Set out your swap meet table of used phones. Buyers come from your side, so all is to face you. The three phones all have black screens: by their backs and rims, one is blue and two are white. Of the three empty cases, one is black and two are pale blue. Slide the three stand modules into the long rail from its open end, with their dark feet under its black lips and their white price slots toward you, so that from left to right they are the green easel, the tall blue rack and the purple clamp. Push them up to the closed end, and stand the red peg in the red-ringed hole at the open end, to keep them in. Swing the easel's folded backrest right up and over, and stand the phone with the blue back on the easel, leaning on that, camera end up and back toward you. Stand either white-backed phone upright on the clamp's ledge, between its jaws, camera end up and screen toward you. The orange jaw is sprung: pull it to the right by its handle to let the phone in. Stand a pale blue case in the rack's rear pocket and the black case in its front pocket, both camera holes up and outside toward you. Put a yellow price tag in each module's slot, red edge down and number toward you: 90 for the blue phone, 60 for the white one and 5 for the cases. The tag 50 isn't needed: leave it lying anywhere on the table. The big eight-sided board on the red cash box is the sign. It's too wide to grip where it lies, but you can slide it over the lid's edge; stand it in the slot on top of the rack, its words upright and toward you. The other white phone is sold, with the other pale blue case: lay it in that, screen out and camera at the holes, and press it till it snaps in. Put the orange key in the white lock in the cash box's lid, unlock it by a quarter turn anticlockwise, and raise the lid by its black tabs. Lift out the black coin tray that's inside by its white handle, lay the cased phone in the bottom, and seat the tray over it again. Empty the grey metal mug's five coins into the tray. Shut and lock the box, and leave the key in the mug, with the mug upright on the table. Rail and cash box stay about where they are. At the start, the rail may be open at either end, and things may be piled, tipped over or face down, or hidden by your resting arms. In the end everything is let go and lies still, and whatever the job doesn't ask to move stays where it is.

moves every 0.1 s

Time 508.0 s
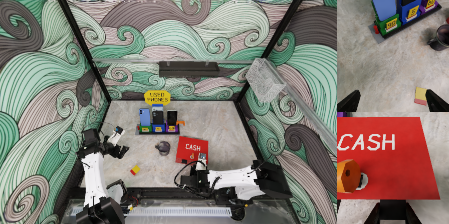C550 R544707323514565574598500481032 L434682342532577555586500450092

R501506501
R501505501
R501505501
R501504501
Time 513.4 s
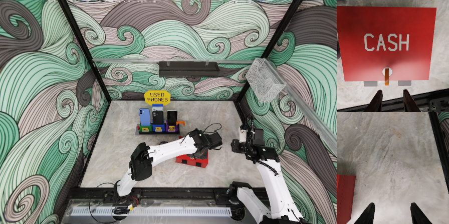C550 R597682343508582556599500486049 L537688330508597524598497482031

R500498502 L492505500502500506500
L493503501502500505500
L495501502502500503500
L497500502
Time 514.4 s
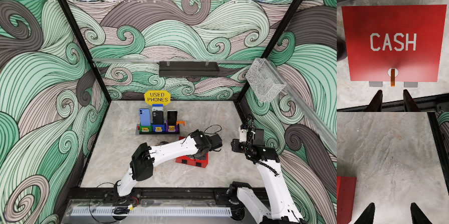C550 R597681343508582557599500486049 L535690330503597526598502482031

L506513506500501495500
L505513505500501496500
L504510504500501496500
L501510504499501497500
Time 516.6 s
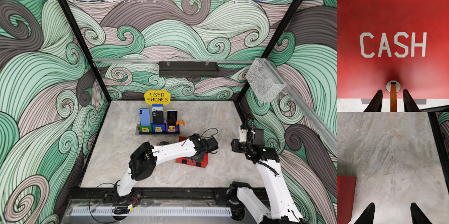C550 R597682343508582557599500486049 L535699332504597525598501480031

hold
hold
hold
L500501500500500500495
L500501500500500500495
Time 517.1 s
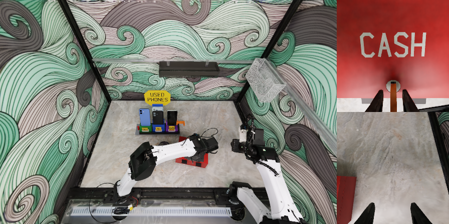C550 R597682343508582557599500486049 L535699332504597525598501480027

L500501500500500500494
L500501500500500500494
L500501500500500500494
L500500500500500500494
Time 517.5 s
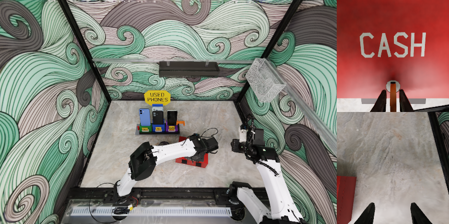C550 R597682343508582557599500486049 L535699332504597525598501480019

L500501500500500500494
L500500500500500500494
L500500500500500500494
L500500500500500500495
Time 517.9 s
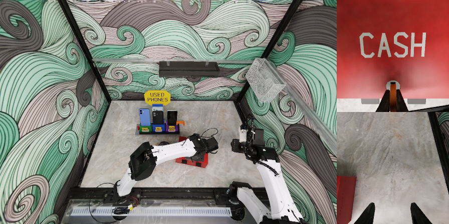C550 R597682343508582557599500486049 L535699332504597525598501480009

L500500500500500500495
L500500500500500500495
L500500500500500500495
L500500500500500500495
L500500500500500500495
L500500500500500500507
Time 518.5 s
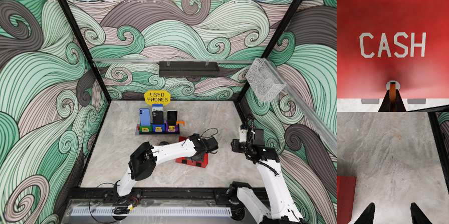C550 R597682343508582557599500486049 L535699332504597525598501480007

hold
hold
hold
L503499500500509500500
L507498500500518499500
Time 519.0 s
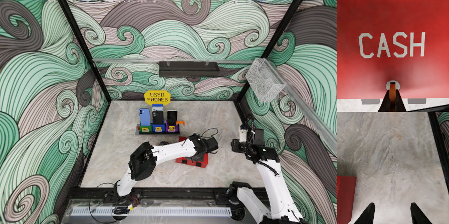C550 R597682343508582557599500486049 L535700332505597525597501477007

L507497500501526498500
L507497500501530498500
L507498499501533498500
L507498498501534499500
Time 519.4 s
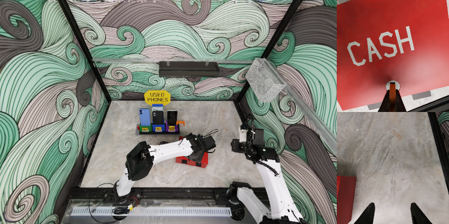C550 R597682343508582557599500486049 L535699332511597522588501452007

L506498498501534499500
L506498497501534499500
L505499497501534499500
L504499497501534499500
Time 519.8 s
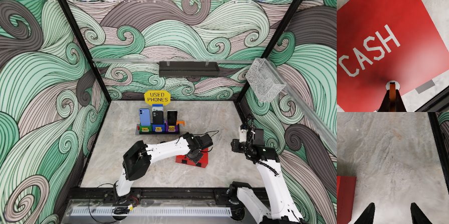C550 R597682343508582557599500486049 L535699332517597518569501427007

L503499497500534499500
L503499497500534499500
L502500496500534500500
L501501495500534500500
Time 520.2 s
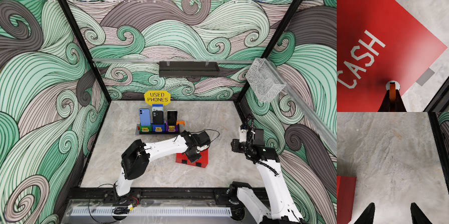C550 R597682343508582557599500486049 L535699332522597511543501410007

L500501495500534500500
L500501495500534500500
L499502495500534500500
L498502494499534500500
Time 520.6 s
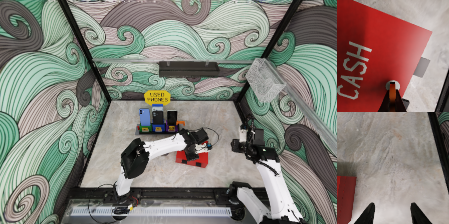C550 R597682343508582557599500486049 L535699331525597505513501401007

L498502495499532501500
L498502495499531502500
L500502497499527502500
L500504498498522502500
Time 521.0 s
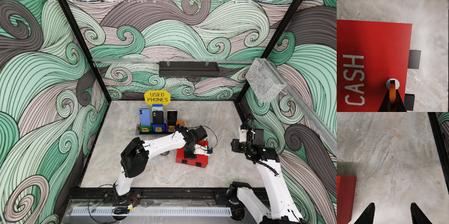C550 R597682343508582557599500486049 L535698331527596499485503401007

L501506499498515502500
L502506501498509502500
L502506501498505502500
L503505501498502502500
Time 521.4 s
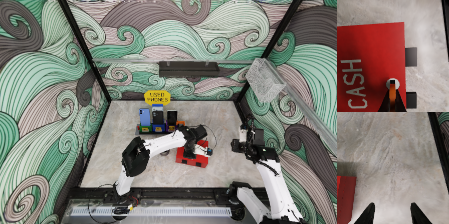C550 R597682343508582557599500486049 L535698331526596497476503403007

L502505500498499502500
L503505499498498501500
L503506499498498501500
L502506499498498502500
L502506499498498502500
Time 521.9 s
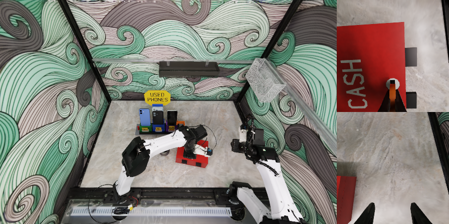C550 R597682343508582557599500486049 L535698331526596497476503403007

L502506499498499502500
L502506499498499502500
L502505499
L502505499
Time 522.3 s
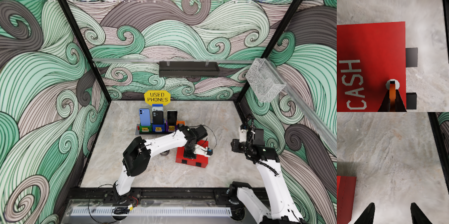C550 R597682343508582557599500486049 L535699331525597496477502403007

L501503499
hold
hold
hold
L501496500
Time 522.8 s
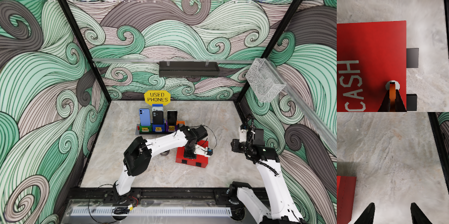C550 R597682343508582557599500486049 L535699331524597495478501402007

L501493500
L501491500
L500491500
L500492500
